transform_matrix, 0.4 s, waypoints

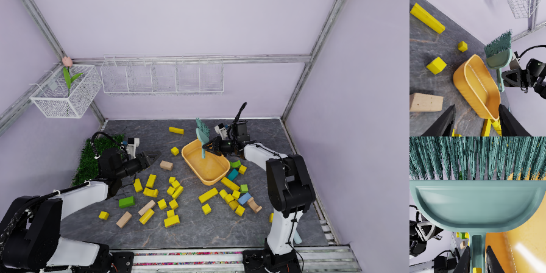R 428 -71 130, 25 89 -40, 17 -44 -88, 19. L 375 145 148, 63 -73 -27, -24 -52 82, 51. Camera -53 -63 790, 64 -1 -77, -2 -100 -1
right matrix: 0.955 0.166 0.245 0.428 -0.151 -0.440 0.885 -0.071 0.255 -0.883 -0.395 0.130; gripper: 0.019
left matrix: 0.736 -0.242 0.632 0.375 0.454 -0.517 -0.726 0.145 0.503 0.821 -0.270 0.148; gripper: 0.051

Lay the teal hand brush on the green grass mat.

right matrix: 0.937 0.230 0.264 0.416 -0.250 -0.090 0.964 -0.020 0.246 -0.969 -0.026 0.197; gripper: 0.000
left matrix: 0.905 -0.261 0.335 0.361 0.320 -0.098 -0.942 0.071 0.279 0.960 -0.005 0.189; gripper: 0.050
